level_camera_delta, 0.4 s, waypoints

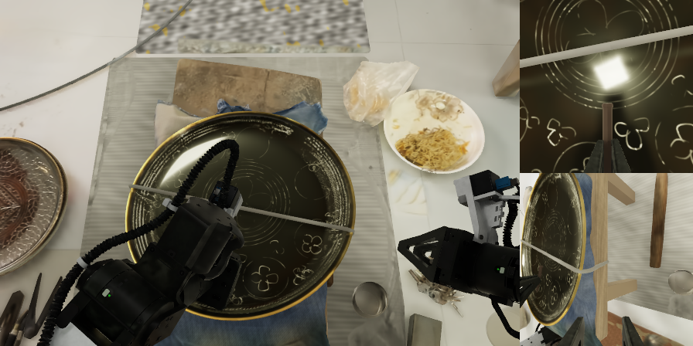R 204 592 194, -58 68 45, 76 65 0, 31. L -62 635 198, 21 85 48, 92 -1 -40, 7. Camera 942, 0 89 46, 100 0 0

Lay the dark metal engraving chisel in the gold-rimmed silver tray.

R498500495497500501501 L500503501499500501493
